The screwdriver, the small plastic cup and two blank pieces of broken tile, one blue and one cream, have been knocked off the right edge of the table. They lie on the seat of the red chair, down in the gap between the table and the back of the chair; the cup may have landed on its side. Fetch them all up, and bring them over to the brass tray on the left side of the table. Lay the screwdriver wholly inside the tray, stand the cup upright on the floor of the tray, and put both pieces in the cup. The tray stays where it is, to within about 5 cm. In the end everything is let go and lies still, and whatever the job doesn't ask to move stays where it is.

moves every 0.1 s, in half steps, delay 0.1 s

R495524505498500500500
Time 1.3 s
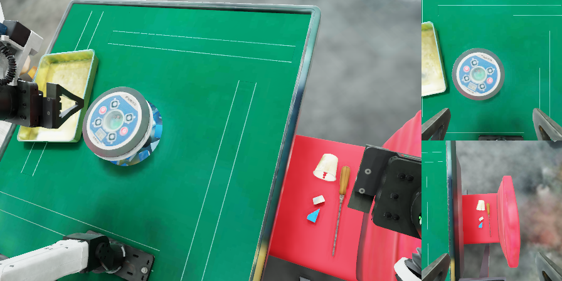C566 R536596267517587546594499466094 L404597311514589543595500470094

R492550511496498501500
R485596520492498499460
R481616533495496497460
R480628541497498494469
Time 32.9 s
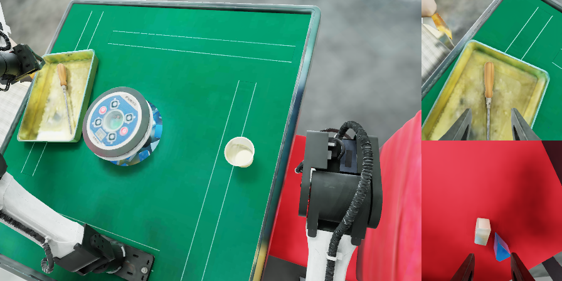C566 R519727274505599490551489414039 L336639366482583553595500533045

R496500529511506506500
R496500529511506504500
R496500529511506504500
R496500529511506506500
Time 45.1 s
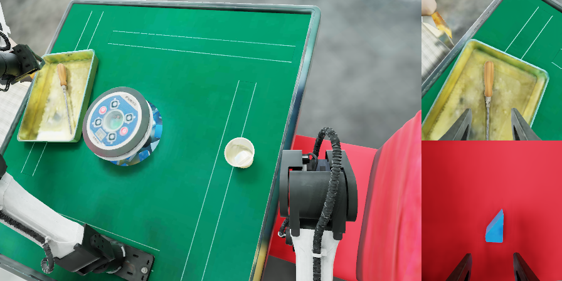C566 R511728263509598520591501458045 L336638366482583553594499533045

R506496511506502497500
R506496511506502497500
R506496511506502497500
R506494511506502497500
R506494511506502497500
R505496509506502497500
R505496509
R505496507
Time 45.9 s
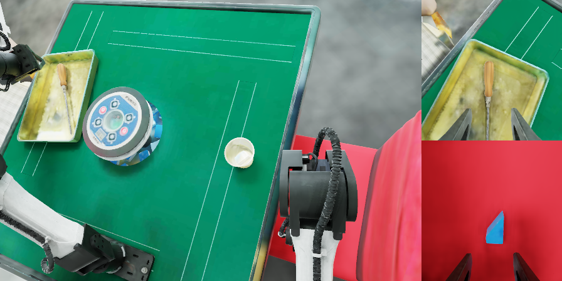C566 R511727263509597521591501458045 L336638366482583553594499533045

R505496505
R505496505
R505496505
R505496503
R507516509
R512536512
R514550514
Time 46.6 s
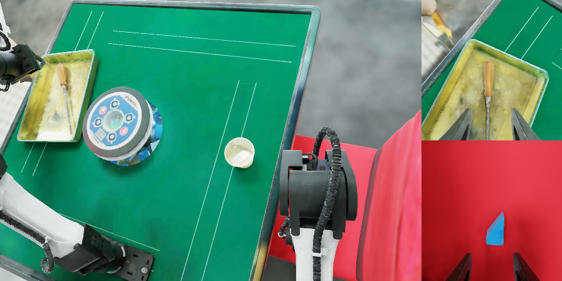C566 R511729263509597521591501458045 L336638366482583553594499533045

R518552524
R516534524506500497500
R511520519506498497500
R508510515506498497500
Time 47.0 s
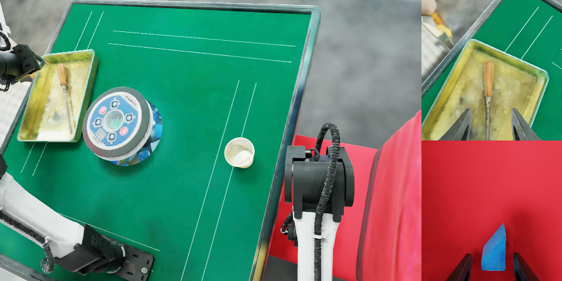C566 R512737265509597521590501456045 L336638366482583553594499533045

R507508507
R507506505504498497495
R507502507504498497495
R507500509504498497490
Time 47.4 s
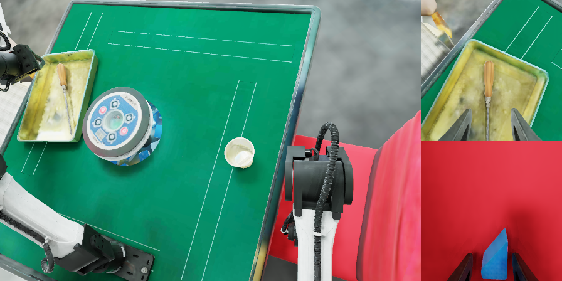C566 R512738265509597521590501456042 L336638366482583553594499533045

R507500509504498497490
R507500507504498497490
R507500507502498498490
R507500505502498498490
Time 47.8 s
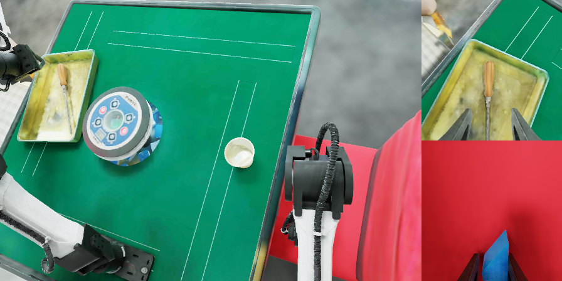C566 R512738266510597522590501456028 L336638366482583553594499533045

R507500505502498498490
R507498503502498498490
R507500503502498498495
R507500503502498498495
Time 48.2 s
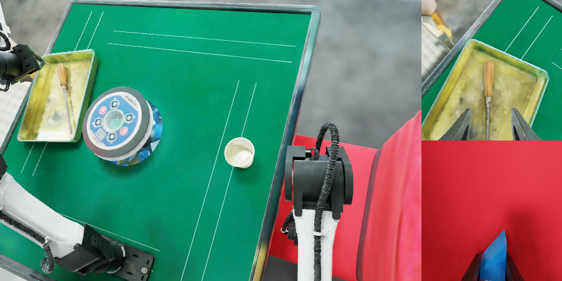C566 R512738266510597522590501456025 L336638366482583553594499533045

R504476501502498498495
R502452500502498498505
R499402492
R498360498
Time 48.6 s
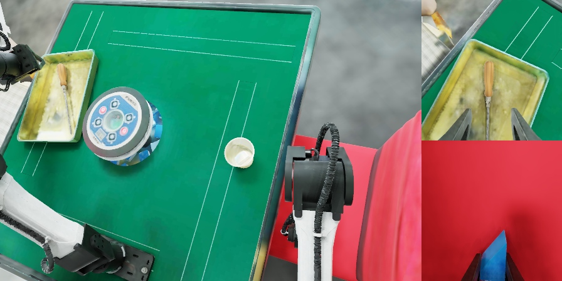C566 R512736264509597521590501456025 L336638366482583553594499533045

R501334508
R505332505
R507338493492498499500
R509346476484498498500
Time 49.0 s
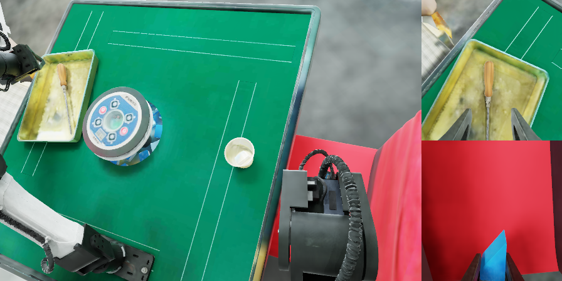C566 R513709269510595530590504457025 L336638366482583553594499533045

R509352466478498499500
R511352466476498500500
R516348469478498499500
R515346467478498501500
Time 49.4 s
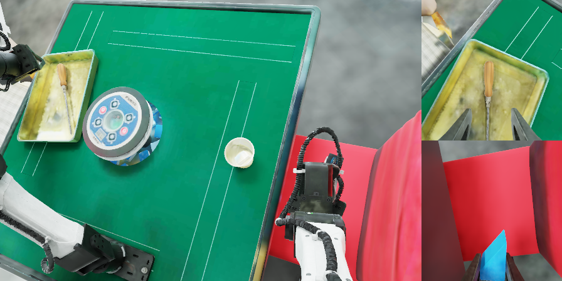C566 R514682273511594531590504456025 L336638366482583553594499533045

R507346469478496501500
R500344474478496501500
R466356489474494504500
R438364503473496506500
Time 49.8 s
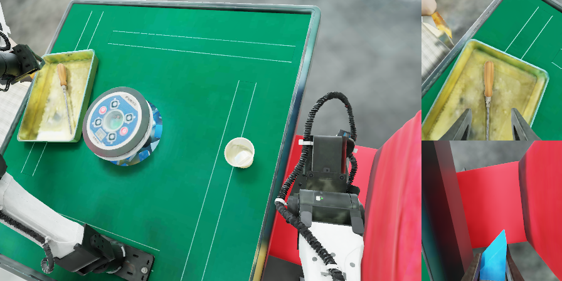C566 R516654276511595528590502456025 L336638366482583553594499533045

R397404517467496509500
R376444521461502512500
R365478520457506510500
R366482522459510510500
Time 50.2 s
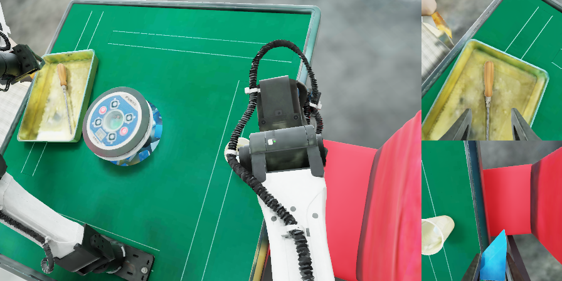C566 R499641286506598520592502462025 L336638366482583553594499533045

R373492527467512511500
R381502526469512511500
R422526504475512508500
R457540486479510505500
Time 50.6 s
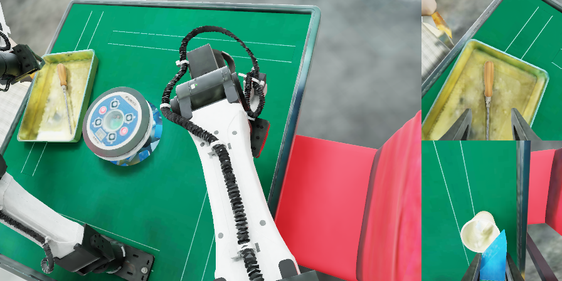C566 R478642296502600508592501461025 L336638366482583553594499533045

R488528473484508504500
R494512477488506504500
R497504482492504503500
R498502484492502503500
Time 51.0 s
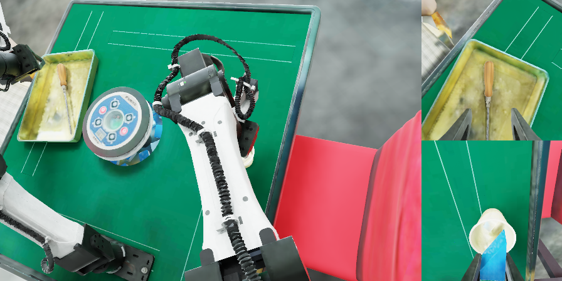C566 R474646296501600502591500458025 L336638366482583553594499533045

R498504486492502503500
R498504486492502503500
R498502484494502503500
R498502484494502503500
R498504486494500503500
R498502488494500503500
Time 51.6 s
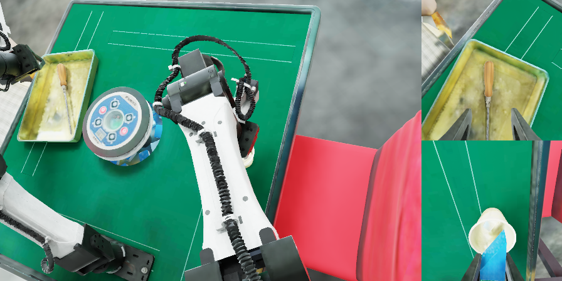C566 R474647295501600502591500458025 L336638366482583553594499533045

R496500488494500503500
R496500488
R496500488
R498500488
R498500488
R498500488
R498500488
R498500488
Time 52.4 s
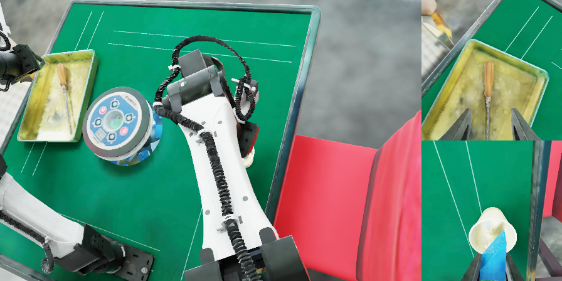C566 R474647295501600502591500458025 L336638366482583553594499533045

R500500490
R500500490
R502500490
R502500490
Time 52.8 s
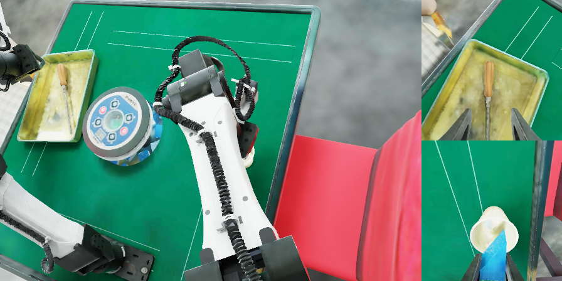C566 R474647295500600501591501458025 L336638366482583553594499533045

R503500491
R503500491
R503500491
R502514490 L523500489498504500500
R502530488 L543500477496508501500
R502542486 L584498453494516503540
R497542496 L617484444497524505540
R494530513509502503500 L640476439499530506526
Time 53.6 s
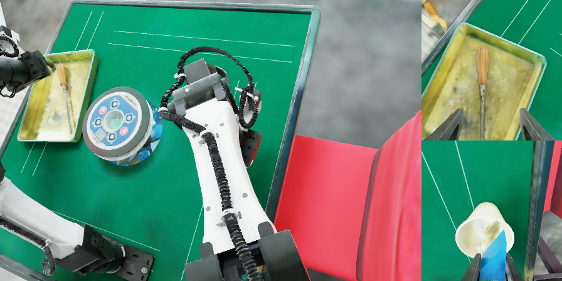C566 R475652291501600495591497458025 L344642359486586549595499530075

R493518519510502502500 L641472441503532506506
R493512521510502502500 L636480437501530506500
R494512517509500503500 L634490435499530506500
R496510515508500501514 L636494433497530507500
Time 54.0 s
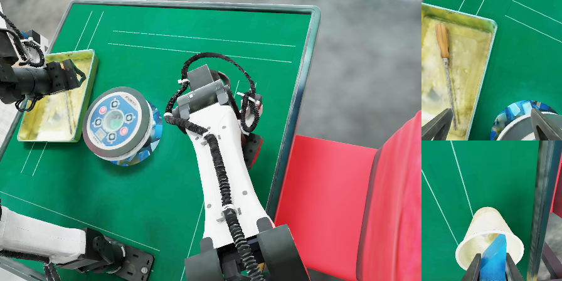C566 R475655291501600496590498457025 L369639347494587549599500513090

R496508513506500501507 L637498429495528505500
R496480513506500501500 L636500425493526505500
R496458511 L636504419490522503500
R509414505 L632508411486520502500
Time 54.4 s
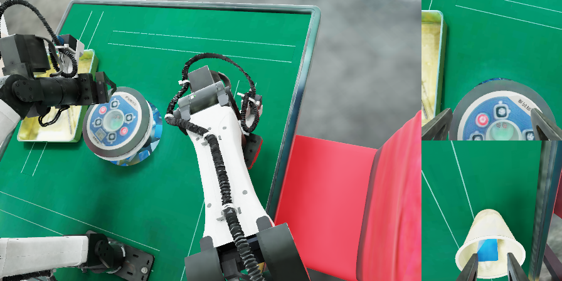C566 R474655292500600497590499457032 L394637337502587550600502492090

R522376497 L630512408484518502500
R570394467 L628514406484516504500
R614420440 L626514406482516505500
R652450419 L622514407483514507500
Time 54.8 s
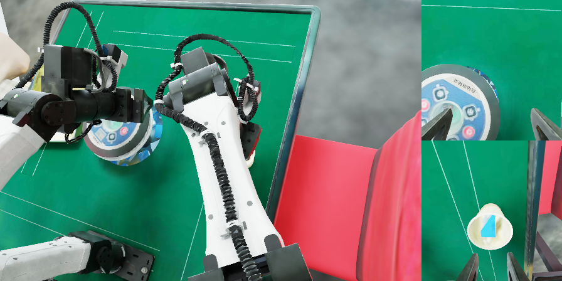C566 R478643292499600500590501456032 L420636325511589545596502473090

R655468416 L618514410483512507500
R646478423502490498500 L618508414485512506500
R641484428504486497500 L622506421487512506500
R638484433506484499500 L625506429487512508500
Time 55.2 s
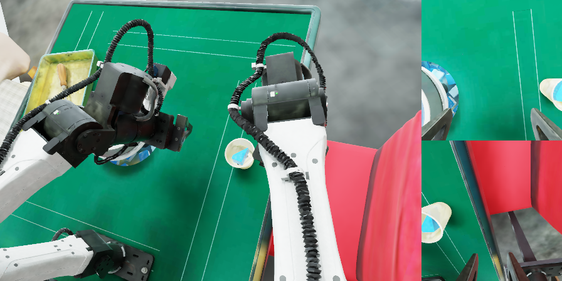C566 R503640280499600497587499451032 L444637309517591537591500458090

R632482436506482499500 L627510428487514508500
R604482452508482497500 L612530439489510510500
R575484462506480497500 L598548449491508509500
R539486478506480497500 L557566475493500509500
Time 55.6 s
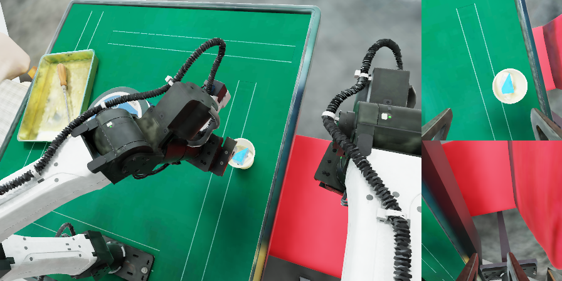C566 R524640270498600497587500450032 L467638297522593530583498445090

R518486487505484495500 L532570499497496507500
R507486491505488495500 L518546513502492502500
R505484491505492495500 L508534515502492502500
R505484493505494495500 L504526512501494504500
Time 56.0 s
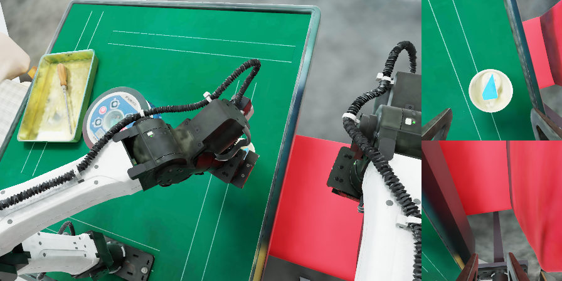C566 R527640269498600497589501455032 L473645293520594526582498443090

R505484493505494495500 L500524510501494504500
R505484493505496495500 L497524509501494506500
R505484493505496495500 L497522509501494506500
R505484493505496495500 L497524507501494506500
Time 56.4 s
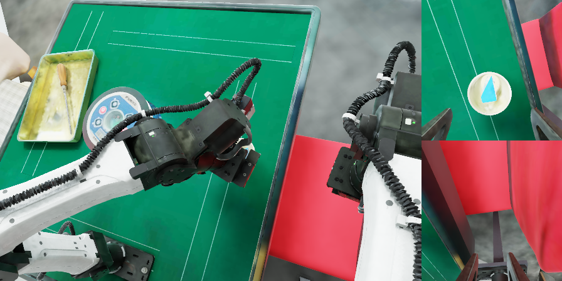C566 R527640269498600497590501456032 L474645294521594527582498443090

R505484493505496495500 L495524507501496506500
R505484493505496495500 L495524507501496506500
R505486493505496495500 L495524507499496506500
R503492495 L495524507499496506500
R504498497 L495522507499496506500
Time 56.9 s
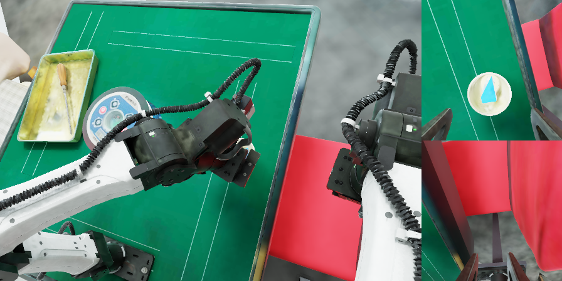C566 R527638269499600500590501457032 L474645294521594527583498444090

R504502497 L495522507499496506500
R504502497 L495524507499496506500
R504502497 L495522507499496506500
R504502497 L495522507499496506500
R506502499 L495522507499496506500
R506500499 L495522507499496506500
R506500499 L495522507499496506500
R504500499 L495520507501496506500
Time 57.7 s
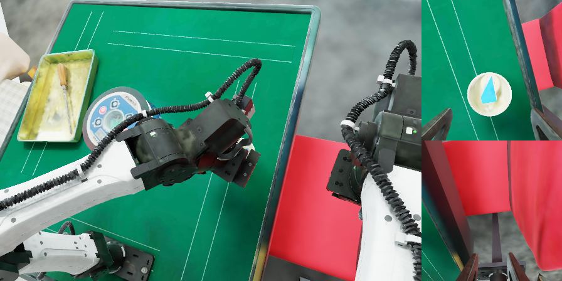C566 R527638268499600500591501458032 L474646294521594527583498444090

R504500499 L497514507501496504500
R504500499 L497506505
R504500499 L497504505
R504500499 L497504505
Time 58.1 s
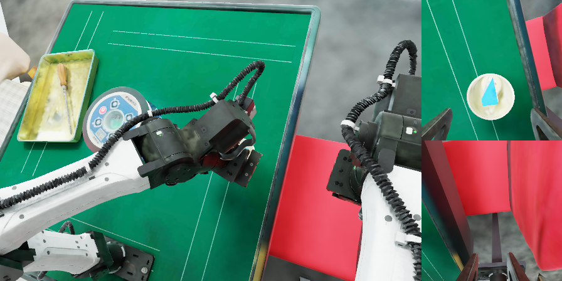C566 R527638268499600500591501458032 L474648294519595527583499444090

R504500499 L497504505
L501518508
L504534512
L504550516
L507558517
